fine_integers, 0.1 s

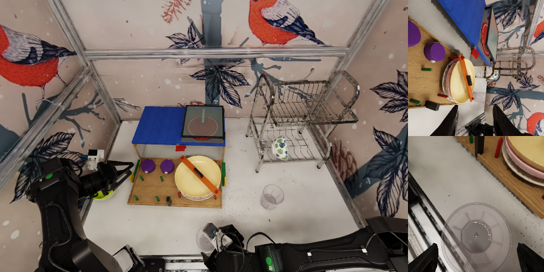R 71 35 93, 46 55 -69, 76 -65 -1, 89. L 265 320 252, 64 -66 -40, 14 -41 90, 40. Camera -48 61 797, 64 0 -77, -1 -100 -1
7144,3523,9338,-23789,-10984,-10061,8931,26532,31954,25158,19538,5864,6102,3967

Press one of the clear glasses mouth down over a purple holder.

7519,4332,7924,-23770,-11388,-9788,9040,26534,31949,25180,19533,5856,6109,4022
